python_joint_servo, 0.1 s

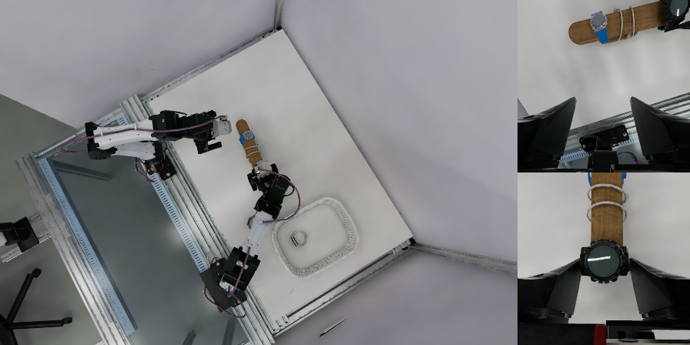R joints 32 110 69 -4 -40 -33, 345 22 89, 12 83 -54, 99 -14 1, 70. L joints -21 66 67 -58 -1 0, 243 217 214, 53 -19 -83, -34 -94 0, 84. Camera 246 -106 1397, 7 10 -99, 86 -51 1
right.servo_j([0.555, 1.922, 1.208, -0.071, -0.701, -0.575])
right.gripper.move(0.070)
left.servo_j([-0.361, 1.147, 1.167, -1.013, -0.013, -0.008])
left.gripper.move(0.084)

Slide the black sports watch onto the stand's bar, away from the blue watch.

right.servo_j([0.588, 1.990, 1.266, -0.049, -0.660, -0.538])
right.gripper.move(0.056)
left.gripper.move(0.085)
